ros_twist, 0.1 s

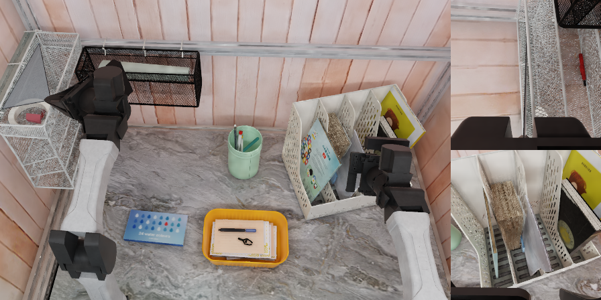R 342 -314 239, 76 -3 -65, -4 -100 0, 74. L 412 459 442, 50 85 -15, -6 -14 -99, 1. Camera -192 26 1134, 57 2 -82, 4 -100 0

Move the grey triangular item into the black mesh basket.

right_twist: {linear: {x: 0.000, y: 0.000, z: 0.000}, angular: {x: 0.00, y: 0.00, z: 0.00}}
right_gripper: {position: 0.074}
left_twist: {linear: {x: -0.016, y: -0.042, z: 0.065}, angular: {x: 0.27, y: -0.05, z: -0.03}}
left_gripper: {position: 0.000}
